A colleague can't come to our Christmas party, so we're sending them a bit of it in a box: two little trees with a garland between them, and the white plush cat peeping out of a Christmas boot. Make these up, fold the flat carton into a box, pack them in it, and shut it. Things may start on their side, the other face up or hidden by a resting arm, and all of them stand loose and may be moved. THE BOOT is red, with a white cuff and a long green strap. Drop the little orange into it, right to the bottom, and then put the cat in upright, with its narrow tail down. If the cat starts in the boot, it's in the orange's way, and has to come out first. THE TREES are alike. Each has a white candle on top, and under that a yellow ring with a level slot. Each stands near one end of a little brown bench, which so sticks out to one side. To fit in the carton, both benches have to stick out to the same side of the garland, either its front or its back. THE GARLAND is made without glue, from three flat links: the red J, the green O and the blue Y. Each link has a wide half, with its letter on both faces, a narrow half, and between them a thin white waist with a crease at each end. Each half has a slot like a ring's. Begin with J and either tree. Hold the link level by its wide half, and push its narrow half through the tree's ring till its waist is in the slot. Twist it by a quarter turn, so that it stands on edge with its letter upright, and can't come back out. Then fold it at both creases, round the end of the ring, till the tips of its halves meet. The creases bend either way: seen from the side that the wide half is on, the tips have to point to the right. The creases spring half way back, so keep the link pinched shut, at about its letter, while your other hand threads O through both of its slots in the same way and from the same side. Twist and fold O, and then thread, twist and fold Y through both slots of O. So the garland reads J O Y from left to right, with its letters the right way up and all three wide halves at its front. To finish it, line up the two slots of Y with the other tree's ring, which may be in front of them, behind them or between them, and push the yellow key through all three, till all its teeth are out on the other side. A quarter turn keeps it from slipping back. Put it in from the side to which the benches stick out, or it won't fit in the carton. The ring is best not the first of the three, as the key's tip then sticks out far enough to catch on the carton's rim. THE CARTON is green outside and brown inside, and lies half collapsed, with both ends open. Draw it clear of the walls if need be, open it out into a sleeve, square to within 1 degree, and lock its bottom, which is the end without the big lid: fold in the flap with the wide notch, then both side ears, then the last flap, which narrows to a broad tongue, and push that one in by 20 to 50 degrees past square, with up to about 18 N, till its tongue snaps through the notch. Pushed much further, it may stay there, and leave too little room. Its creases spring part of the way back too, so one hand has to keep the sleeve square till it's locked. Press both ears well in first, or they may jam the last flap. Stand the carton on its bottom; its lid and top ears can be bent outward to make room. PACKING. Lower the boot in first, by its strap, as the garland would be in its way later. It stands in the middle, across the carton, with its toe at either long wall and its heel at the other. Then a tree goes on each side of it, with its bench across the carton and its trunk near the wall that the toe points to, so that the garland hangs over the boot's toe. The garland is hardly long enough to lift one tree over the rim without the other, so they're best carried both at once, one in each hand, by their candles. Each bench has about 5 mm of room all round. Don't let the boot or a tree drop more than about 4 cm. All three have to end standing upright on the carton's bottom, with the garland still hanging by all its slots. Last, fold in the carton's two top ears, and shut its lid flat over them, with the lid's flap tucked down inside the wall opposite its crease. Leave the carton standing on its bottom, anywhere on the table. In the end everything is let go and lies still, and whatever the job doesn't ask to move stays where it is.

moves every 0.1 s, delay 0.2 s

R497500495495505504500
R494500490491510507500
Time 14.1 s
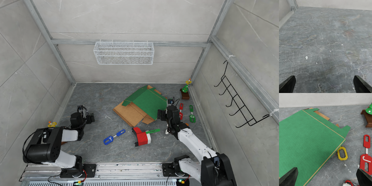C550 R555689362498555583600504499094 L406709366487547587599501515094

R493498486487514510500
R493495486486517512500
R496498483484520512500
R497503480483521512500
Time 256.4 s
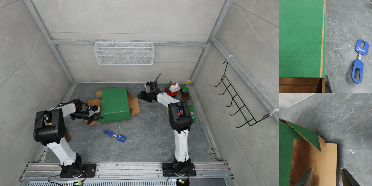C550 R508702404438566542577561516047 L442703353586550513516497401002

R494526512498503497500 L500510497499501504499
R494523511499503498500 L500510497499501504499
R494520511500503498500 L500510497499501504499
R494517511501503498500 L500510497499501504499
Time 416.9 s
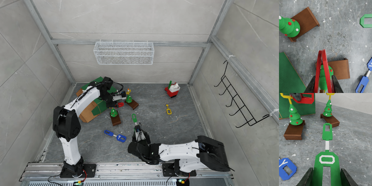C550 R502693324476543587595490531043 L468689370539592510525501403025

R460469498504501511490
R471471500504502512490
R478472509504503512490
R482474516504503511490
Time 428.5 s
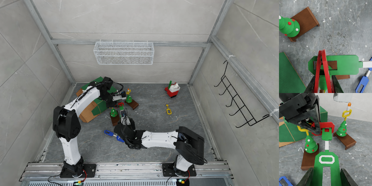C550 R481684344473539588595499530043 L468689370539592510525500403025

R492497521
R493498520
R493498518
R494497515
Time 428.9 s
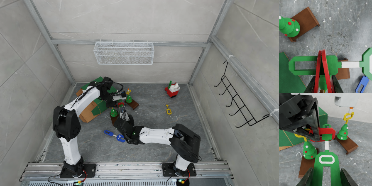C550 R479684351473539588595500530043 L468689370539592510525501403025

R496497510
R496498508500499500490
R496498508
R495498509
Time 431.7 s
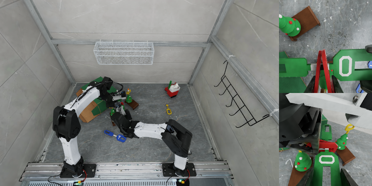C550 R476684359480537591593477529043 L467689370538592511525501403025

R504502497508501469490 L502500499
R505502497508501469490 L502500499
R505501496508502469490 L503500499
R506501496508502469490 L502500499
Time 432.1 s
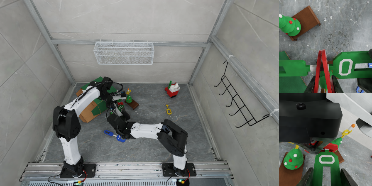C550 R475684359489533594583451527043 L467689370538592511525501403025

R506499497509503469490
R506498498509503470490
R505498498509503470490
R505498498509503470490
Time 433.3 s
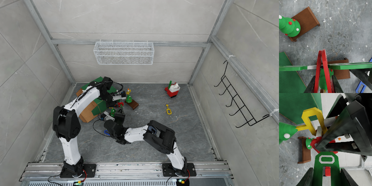C550 R475686360508509599517402508043 L467689370539592510525501403025

R506498495504502487490
R506498495502502493490
R505501495501501496490
R504503495
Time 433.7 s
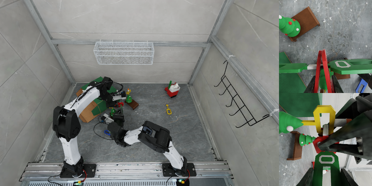C550 R476685360510502600501400502043 L468689370539591510525500403025

R504503495
R504503495
R504503495
R504503495
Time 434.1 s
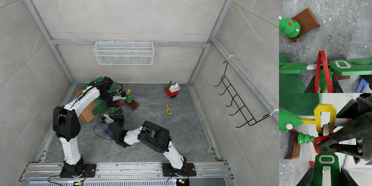C550 R476685360510501600498400502043 L468689370540591510525500403025

R503503495
R503503495
R503503495
R503503496
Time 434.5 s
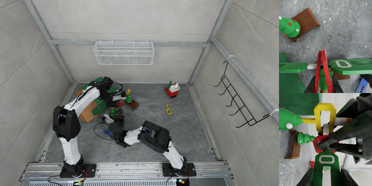C550 R476685360510501600499400501043 L468689370540591510525500403025

R503503496
R502503496
R502503496
R502503496
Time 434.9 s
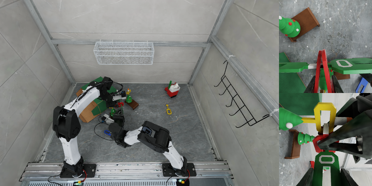C550 R476685359510501600499400501043 L468689370539591511525501403025

R502503496
R502503496
R502502496
R502502498
R501501499
L502499499
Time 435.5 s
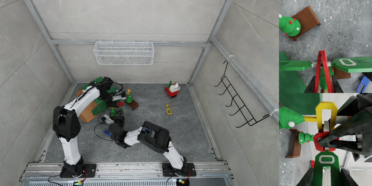C550 R477686359510501599499400501043 L467689370538592511525501403025

hold
hold
L501499500500500499523
L501499500500500499523
L501499500500500499517
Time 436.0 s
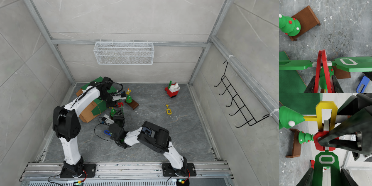C550 R477686359510501599499400501043 L467689370538592511525501403030

hold
hold
hold
L504499503500500499527
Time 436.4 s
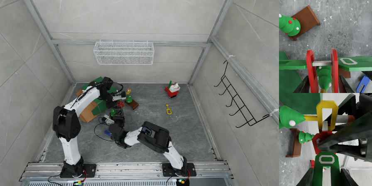C550 R477686358510501599499400501043 L467689370538592511525501403047

L506499506500499499527
L508499509500498499515
L508498512
L509497512501497499500
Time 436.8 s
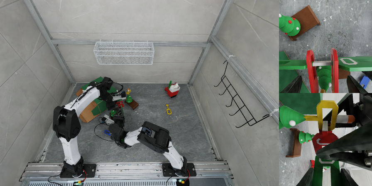C550 R477686358510501599499400501043 L467690370538592511525501403074

L509496511
L509497510
L508497509
L505498506
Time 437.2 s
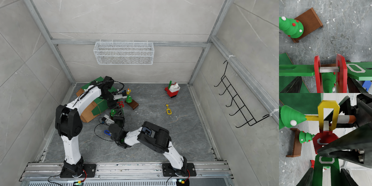C550 R477686358510501599499400502043 L469689373539592512527501404074

L503498503
L503497503
L503497503
L503497503
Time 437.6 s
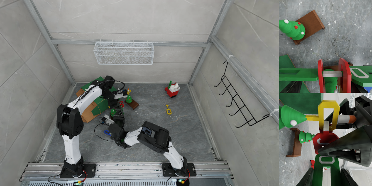C550 R477686358510501599498400502043 L470690374539591512527501404074

L503497503
L503497503
L502498503
L501500502
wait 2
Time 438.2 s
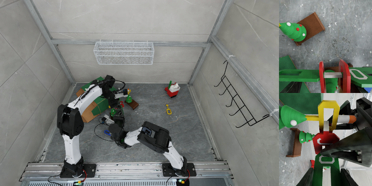C550 R477686358510501599498400502043 L470689375539591512528501404074

R503500501500493500490 L500500501
R506501502500485500490 L501499501
R508500503500478501490 L502499501500502500500
R506493506502475504490 L502500501
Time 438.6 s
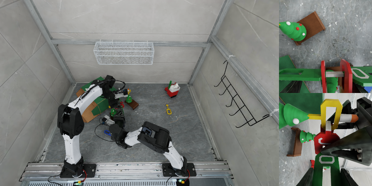C550 R478689357506503600495400503043 L470689375539591512528501404074

R503488509502473506490 L503500501500503500500
R500488508503472506490 L503500500500504500500
R499488507503471506490 L503500499500504500500
R498488506503471505490 L503500499501505500500
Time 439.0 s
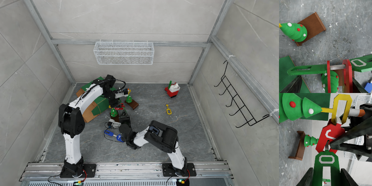C550 R483690359482505598493400504043 L471689376538592512528501404074

R498488505503471505490 L502500498501504500500
R497487504503470505490 L502500499501504500500
R496487504503470504490 L501500499501503499500
R496487503503469504490 L501500499501503499500
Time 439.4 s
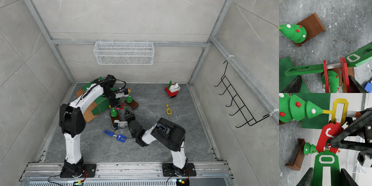C550 R486690362454506589494400504043 L471689375538592511526501403074

R496488502504469504490
R495488501504468504490
R495489499504468503490
R494490499504468502490
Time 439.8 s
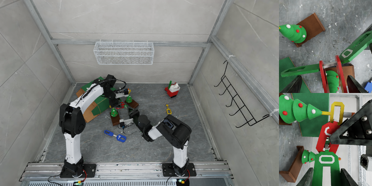C550 R488689366434506574496400504043 L471689375538592511526501403074

R493490499504468502490
R492491502504468502490
R492498502503468500490
R492505501501467499490
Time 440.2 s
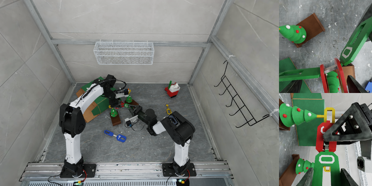C550 R489685369416501554499400500043 L471689375538592511524501403074

R492506499500468498490
R493507498500469498490
R494508496500475498490 L500498500
R495510497500476498490
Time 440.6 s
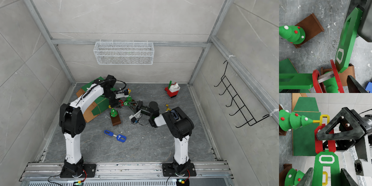C550 R488684372406500533499400499043 L472690375539591510523501403074

R497510498499476498490
R498510500499479498490
R500510499499486498490
R500511497498491498490
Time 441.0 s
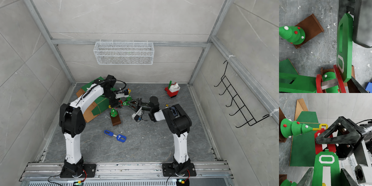C550 R487684372401500513500400497043 L472690375539591510523501403074

R500511498498494498490
R500510501499497499490
R500510502
R500510503
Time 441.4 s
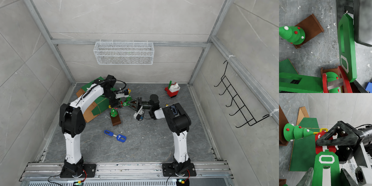C550 R487684371400501507499400498043 L472690375539591510523501403074

R501510503
R501509504
R501509503
R500509503
R500509503
R501509504
R501509504
R501509504
R500509503
R500509503
R500509503
R501509504
R501509504
R500507503
R500504503
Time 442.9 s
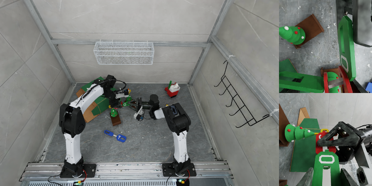C550 R487686371400501507499400499043 L472689375539591511523501403074

R500503503
R500503503
R500503503
R500503503
R500503502 L506500501
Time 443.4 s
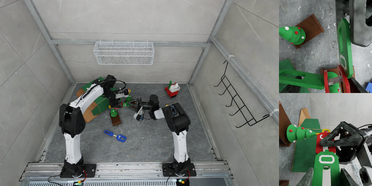C550 R487686371400501506499400500043 L472689375539591511523501403074

R501502502 L513500502
L518500503
L520500505
L517505505
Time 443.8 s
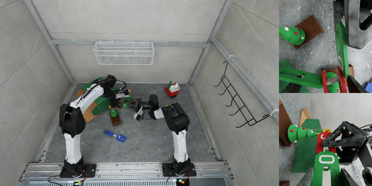C550 R487687371400501505499400499043 L474688375540591511523502403074

L513511506498499502491
L511515505497499503491
L509515505497499503495
L507514502497499503491
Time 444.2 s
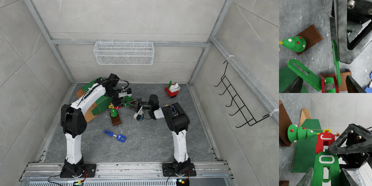C550 R487687371400501505499400499043 L478686375541590513523503403066

L506513501497499502491
L504512500497499502486
L504512499498499503490
L504512498498499503485
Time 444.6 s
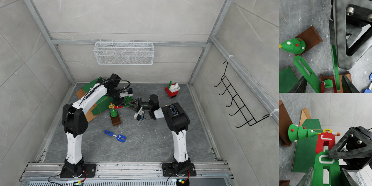C550 R487687372400501505499400499043 L479686375541590512523502403051

L503512497498500503490
L502511498498500502495
L501511499
L501509500
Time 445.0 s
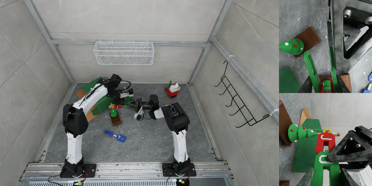C550 R487687371400501505499400499043 L480687374541591511523502403039

L501509500
L501508501
L502508501
L502507501
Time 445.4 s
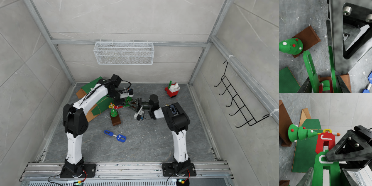C550 R487687371400501505499400499043 L480687374540591511523502403039

L501507501
L501507501
L501507501
L502507501
L501507501
L501507501
L501507501
L501507501
L501507501
L502507501
L501507501
L501507501
L501507501
L501507501
L501507501
L501507501
L501507501
L501506501
L501506501
L501506500
L501505500
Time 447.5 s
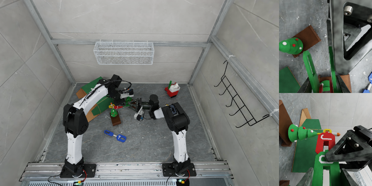C550 R487687371400501505499400499043 L480687374540591511523502403039

L501505500
R499499500500498500490 L501505500499500501495
R499499501500497500490 L502504500499500500495
R499500501500495499490 L502504500499500500493
R500504501498495499490 L502504501499500500495
R501508500497496499490 L502504501499500500493
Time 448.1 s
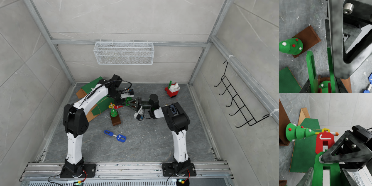C550 R487685372400500504500400496043 L481688374539591512523502403033

R502509499497497498490 L502504501498500501495
R501509498496498498490 L502503501499500500485
R501507499497499499490 L501501501499500500486
R500505498 L500500501500500500488
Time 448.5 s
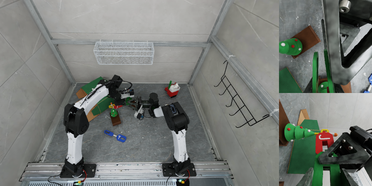C550 R487685373400501501499400497043 L481689374539591511523501403026

R500505498 L500499501500500500488
R500505498 L500500501499500500488
R500505498
R500505498
R500505498
R500505499
R500505498
R500504498
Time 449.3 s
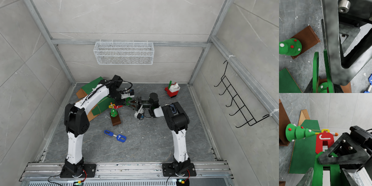C550 R487686373400501501499400498043 L481689374539592510523501403025

R500503498 L499497500
R500503498 L499498500
R500503498 L499498500
R500503498 L499498500
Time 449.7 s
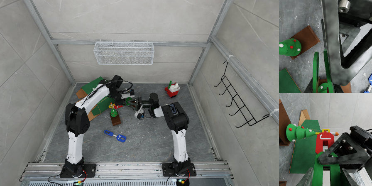C550 R487686373400501501499400498043 L481689374539592509523500403025

R500503498 L499498500
R500503498 L499498500
R500503498 L499498500
R500503498 L500498500
R500503498 L500498500
R500503498 L500498500
R500503498 L500498500
R500503499 L500498500
R500503499 L500498500
R500503499 L500498500
R500503499 L500498500
R500503499 L500498500
R500503499 L500498500
R500503499 L500498500
R500503499 L500498500
R501503499 L500498500
R501502499 L500498500
R501502499 L500498500
R500502499 L500498500
R500503499 L500498500
R500503499 L500498500
R500502499 L500498500
R500502499499499499520
R500502499499499499520
R500502500499500499518
R500498502 L501498501
R500495503
